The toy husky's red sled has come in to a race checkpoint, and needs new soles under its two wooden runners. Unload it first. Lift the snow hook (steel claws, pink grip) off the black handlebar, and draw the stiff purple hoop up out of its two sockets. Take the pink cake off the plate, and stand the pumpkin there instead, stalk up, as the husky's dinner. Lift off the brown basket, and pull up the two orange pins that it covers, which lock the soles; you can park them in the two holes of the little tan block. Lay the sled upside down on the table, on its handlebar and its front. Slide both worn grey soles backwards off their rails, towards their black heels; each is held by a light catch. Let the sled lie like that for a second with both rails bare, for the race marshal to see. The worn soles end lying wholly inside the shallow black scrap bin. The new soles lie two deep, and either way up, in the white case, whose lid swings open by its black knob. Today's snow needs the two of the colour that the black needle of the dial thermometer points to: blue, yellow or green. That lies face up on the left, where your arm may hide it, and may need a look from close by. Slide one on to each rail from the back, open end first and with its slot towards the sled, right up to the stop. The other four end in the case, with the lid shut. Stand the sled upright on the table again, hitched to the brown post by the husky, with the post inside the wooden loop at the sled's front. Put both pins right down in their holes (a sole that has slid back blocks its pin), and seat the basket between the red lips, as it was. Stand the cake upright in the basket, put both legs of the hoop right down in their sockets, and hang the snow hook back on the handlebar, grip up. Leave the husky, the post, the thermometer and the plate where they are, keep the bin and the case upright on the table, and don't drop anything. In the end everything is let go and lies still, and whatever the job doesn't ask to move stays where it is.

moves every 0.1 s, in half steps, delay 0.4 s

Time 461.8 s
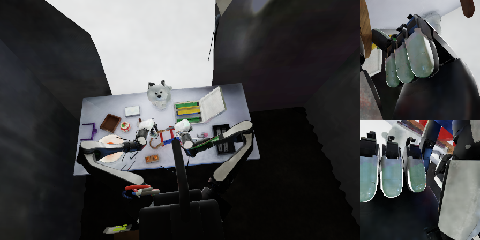C562 R496791373471596497521504402020 L454805386549587507478504597012

R516490518508506494506 L490504500500498503507
R518488519508506497505 L489506499500498503506
R516488518508506497505 L489506499500500503505
R519488518509506495500 L487506500
R529452530508506497500 L475472497501502507507
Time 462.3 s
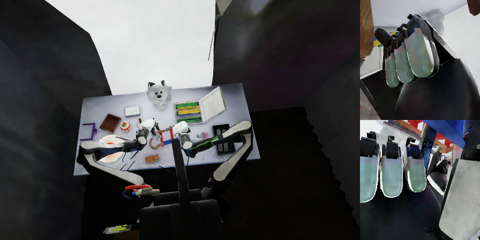C562 R493793370469595492525500403037 L455804386551586506479505598036

R541418542508508497500 L463440491501504507507
R541414577510512500500 L488414484504518512524
R541432603508516501500 L513410477508530519523
R542460625504518502500 L542406469508538517528
R545476638503518500500 L558408464507542515521
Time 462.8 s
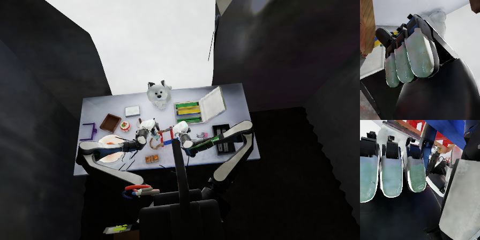C562 R493793369470595489526497404038 L456804385551586504481506598039

R546496645504518499496 L535442480505524506515
R546514642503518500500 L512476496502506499509
R544534633503516498500 L490504500500498503507
R544550623502514496500 L485506504499496506505
R539564614502512496500 L487506503499498506505
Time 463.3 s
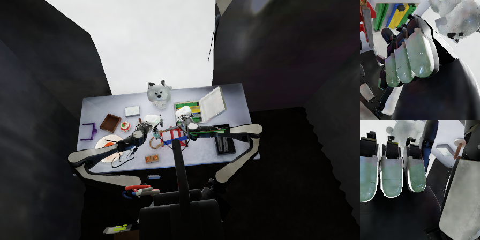C562 R497781391467594490523498403038 L462781378537593496510500599064

R538572610502512496500 L488506501
R537580601502510493500 L488506501
R536586594502508493500 L488506501
R527554560502506493500 L488506501
R522518531504506492500 L490506503
